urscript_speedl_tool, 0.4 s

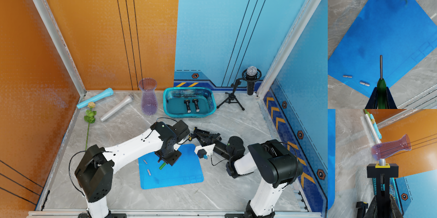R 174 793 487, -76 11 65, 15 -93 33, 16. L 24 784 362, 8 99 10, 75 0 -66, 11. Camera 900, 0 77 64, 100 -1 0

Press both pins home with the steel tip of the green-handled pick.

speedl(in_tool([0.075, -0.008, 0.026, 0.04, 0.24, -0.34]), a=5) # right
rq_move(255) # right
speedl(in_tool([0.000, -0.001, -0.001, 0.00, 0.02, -0.01]), a=5) # left
rq_move(255) # left
